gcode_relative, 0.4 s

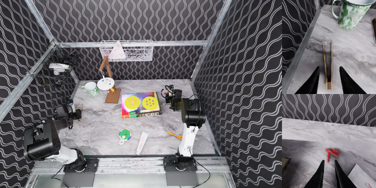R 521 -304 46, 85 15 -51, 17 -98 0, 26. L 352 426 61, 72 13 -68, 18 -98 0, 45. Camera -126 -70 867, 63 0 -78, -1 -100 -1

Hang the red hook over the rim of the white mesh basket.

T1 G91 G1 X14.7 Y4.5 Z-22.6 A0.2 B0.2 C-0.3 S24.6
T2 G91 G1 X0.0 Y0.0 Z0.0 A0.0 B0.0 C0.0 S44.6
